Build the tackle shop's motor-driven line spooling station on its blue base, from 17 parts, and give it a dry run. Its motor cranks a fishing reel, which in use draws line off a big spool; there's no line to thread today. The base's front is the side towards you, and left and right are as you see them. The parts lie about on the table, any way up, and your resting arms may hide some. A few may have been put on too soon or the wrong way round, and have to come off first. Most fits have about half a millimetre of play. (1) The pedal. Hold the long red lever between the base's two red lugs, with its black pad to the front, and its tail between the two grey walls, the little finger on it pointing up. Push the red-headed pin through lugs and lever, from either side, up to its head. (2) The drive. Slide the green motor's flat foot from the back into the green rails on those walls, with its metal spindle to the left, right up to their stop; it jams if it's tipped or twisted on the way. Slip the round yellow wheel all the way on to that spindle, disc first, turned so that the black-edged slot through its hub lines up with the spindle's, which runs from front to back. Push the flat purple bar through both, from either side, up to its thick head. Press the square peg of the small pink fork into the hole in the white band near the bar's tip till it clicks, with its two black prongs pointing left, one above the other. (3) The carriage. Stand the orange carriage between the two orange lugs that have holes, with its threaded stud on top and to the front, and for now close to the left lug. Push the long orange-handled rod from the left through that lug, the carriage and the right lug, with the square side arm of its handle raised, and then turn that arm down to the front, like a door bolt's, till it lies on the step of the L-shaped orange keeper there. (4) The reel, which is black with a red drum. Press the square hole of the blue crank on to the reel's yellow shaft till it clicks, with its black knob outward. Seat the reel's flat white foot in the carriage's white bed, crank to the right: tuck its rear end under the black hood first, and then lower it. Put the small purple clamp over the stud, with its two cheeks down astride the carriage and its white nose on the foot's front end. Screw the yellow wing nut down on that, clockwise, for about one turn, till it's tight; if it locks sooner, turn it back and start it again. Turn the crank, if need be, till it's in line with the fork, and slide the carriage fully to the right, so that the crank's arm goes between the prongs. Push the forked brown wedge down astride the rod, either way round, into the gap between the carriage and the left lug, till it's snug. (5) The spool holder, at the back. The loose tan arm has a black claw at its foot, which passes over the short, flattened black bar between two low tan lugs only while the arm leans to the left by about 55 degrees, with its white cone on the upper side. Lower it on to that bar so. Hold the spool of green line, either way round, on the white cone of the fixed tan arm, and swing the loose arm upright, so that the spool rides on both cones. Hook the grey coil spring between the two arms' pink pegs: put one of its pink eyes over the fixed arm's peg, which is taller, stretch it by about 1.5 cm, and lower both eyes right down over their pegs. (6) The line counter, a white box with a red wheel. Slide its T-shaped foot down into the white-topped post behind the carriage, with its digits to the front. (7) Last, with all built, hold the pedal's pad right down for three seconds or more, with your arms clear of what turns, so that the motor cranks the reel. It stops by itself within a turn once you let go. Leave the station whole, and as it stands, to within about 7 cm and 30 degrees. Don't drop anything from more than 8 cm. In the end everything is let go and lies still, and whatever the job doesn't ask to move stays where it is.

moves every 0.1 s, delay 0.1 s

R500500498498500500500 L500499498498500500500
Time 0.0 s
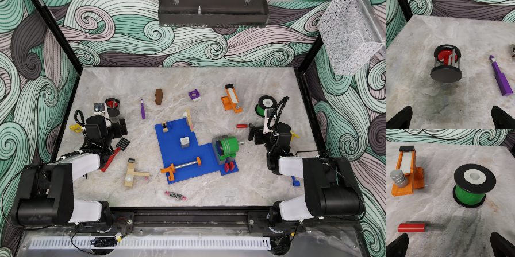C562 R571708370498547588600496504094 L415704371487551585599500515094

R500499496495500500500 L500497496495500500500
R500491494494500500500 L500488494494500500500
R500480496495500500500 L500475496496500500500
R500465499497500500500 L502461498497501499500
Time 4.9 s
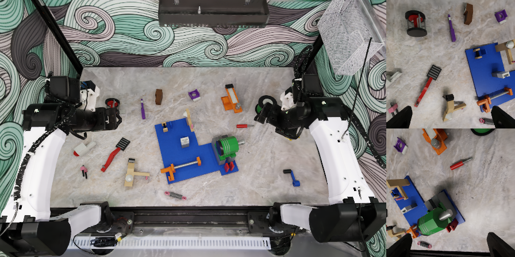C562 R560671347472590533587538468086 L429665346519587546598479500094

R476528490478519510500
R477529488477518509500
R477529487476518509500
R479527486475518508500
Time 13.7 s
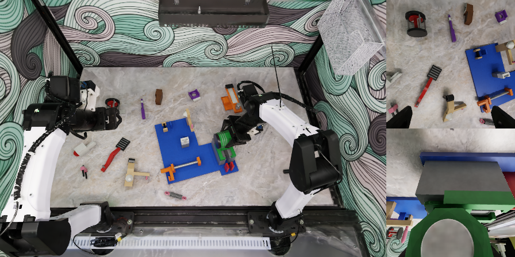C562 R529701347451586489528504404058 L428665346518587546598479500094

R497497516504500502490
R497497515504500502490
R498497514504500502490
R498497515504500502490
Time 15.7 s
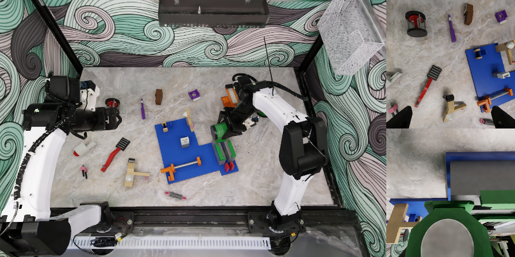C562 R526701356451586486528500404058 L428665346518587546598479500094

R500498501
R500498501
R500498501
R500498501
R500498501
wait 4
R501492497498500500490
R502485495496500499490
R509478489498494498490
R516477483501487498490
R521483477501484498490
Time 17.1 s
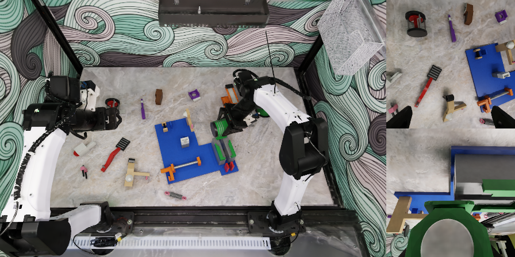C562 R527696356452586485533502405058 L428665346518587546598479500094

R523486474501483498490
R521485474503483498490
R520483474504483499490
R523482468504480500490
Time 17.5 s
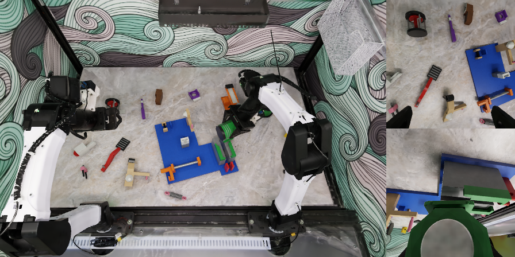C562 R532694353455587481545504411058 L428665346518587546598479500094

R529483460503478500490
R532485454502475500490
R533486449501473500490
R531488451500472500490
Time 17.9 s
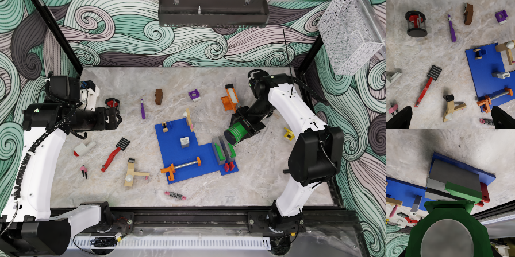C562 R540689345458588478564512424058 L428665346518587546598479500094

R530491453500472500490
R529496460500472498490
R529500466500472497490
R529505474500472496490
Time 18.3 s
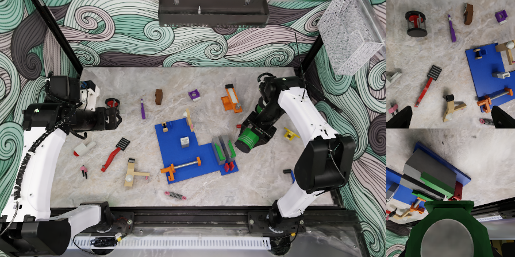C562 R548687337465590474581515444058 L428665346518587546598479500094

R529510479499472494490
R530514486498472493490
R530518491497472492490
R531522494495473491490
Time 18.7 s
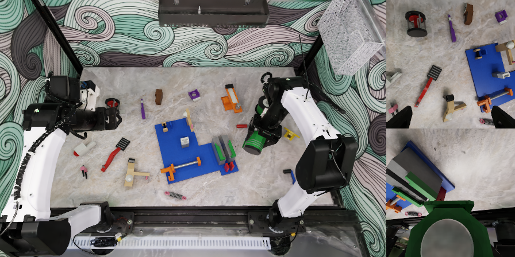C562 R554689337474593472592515464058 L428665346518587546598479500094

R531522497495473491490
R531520500495472491490
R531518502495472491490
R531517503495472492490
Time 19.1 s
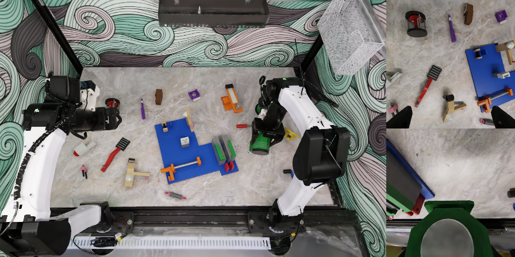C562 R562696339489594467599508488058 L428665346518587546598479500094

R532517502494472492490
R533516501492472492490
R533515501491472491490
R532514500490473492490
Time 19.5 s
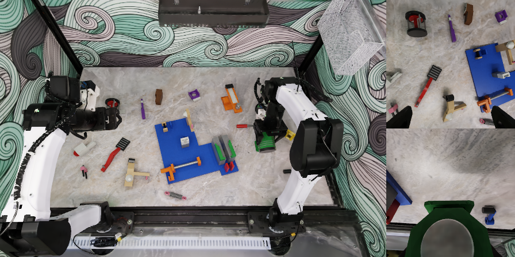C562 R570702344504594465599503517058 L428665346518587546598479500094

R531513499489473492490
R529511497489477492490
R527509496489479493490
R523507494489483493490
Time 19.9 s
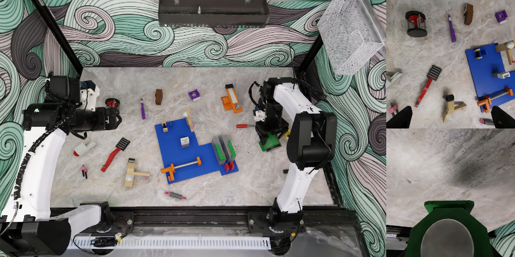C562 R576706347514592463593500536058 L428665346518587546598479500094

R520506493490486494490
R517506492491489494490
R515507491491492495490
R513508490492494495490
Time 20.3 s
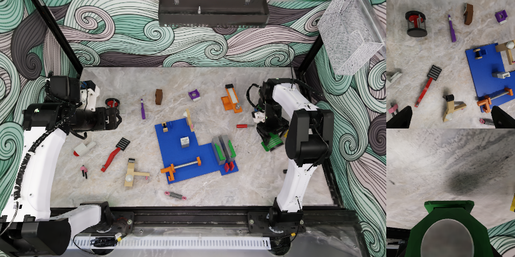C562 R579709349520591463588499547058 L428665346518587546598479500094

R511509489492496495490
R510508488492497495490
R509506485492498495490
R509507482491498495490
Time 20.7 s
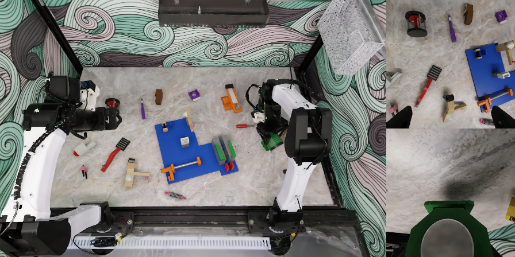C562 R580712351521591465587499549058 L428665346518587546598479500094

R509508480490498495490
R509509477489498495490
R509508477488498495490
R509505478489498495490
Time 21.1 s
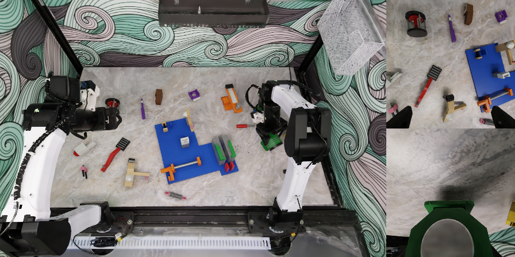C562 R580714351521591465587499549058 L428665346518587546598479500094

R509503479489498495490
R509502479490498495490
R509501479490498495490
R509501478490498495490
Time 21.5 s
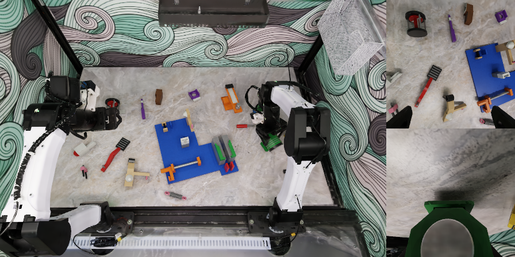C562 R580715351521591464587499549058 L428665346518587546598479500094

R507500481490499496490
R505499485492499497490
R503498490495500498490
R502497494
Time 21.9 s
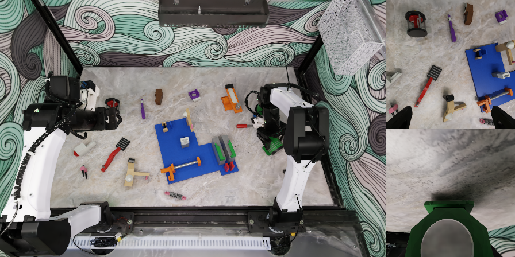C562 R582715347525588459586499550058 L428665346518587546598479500094

R501497496
R500498498
hold
hold
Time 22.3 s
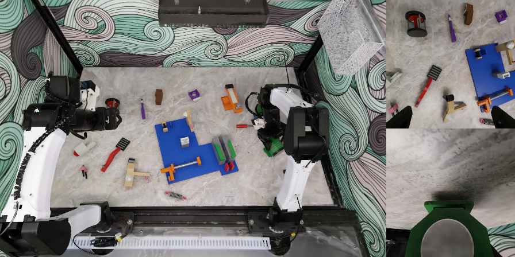C562 R582715346526586457586500551058 L428665346518587546598479500094

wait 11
R498502502
R498505503
R497507503501500500490
R497508503
R497510503
R498510502
